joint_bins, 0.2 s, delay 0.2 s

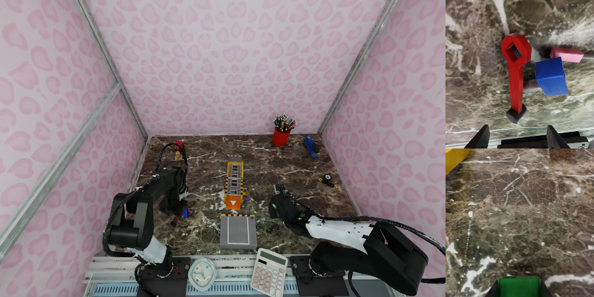R joints 40 69 18 0 25 27, 251 -178 39, 70 6 -71, 8 -100 0, 37. L joints -7 90 54 -68 -3 12, 193 286 54, -25 8 -96, -33 -94 0, 55. Camera -122 59 876, 65 1 -76, -1 -100 -2

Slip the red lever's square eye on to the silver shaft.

111 140 132 139 96 98 71 128 128 128 128 128 128 155
